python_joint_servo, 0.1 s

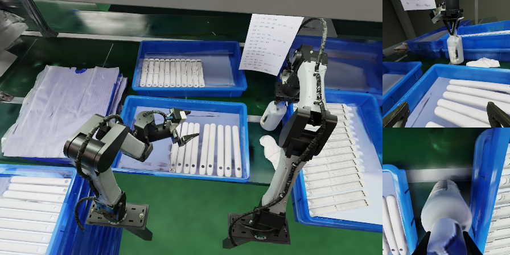R joints -10 127 128 -84 -1 -9, 447 -329 194, 13 0 -99, -3 -100 0, 37. L joints -18 101 26 68 46 16, 324 15 174, 43 -90 -8, -89 -41 -19, 93. Camera -130 -13 874, 53 3 -85, 9 -100 2
right.servo_j([-0.183, 2.209, 2.232, -1.459, -0.018, -0.155])
right.gripper.move(0.037)
left.servo_j([-0.321, 1.755, 0.451, 1.192, 0.799, 0.275])
left.gripper.move(0.093)

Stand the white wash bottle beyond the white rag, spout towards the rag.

right.servo_j([-0.170, 2.259, 2.284, -1.476, -0.013, -0.151])
right.gripper.move(0.000)
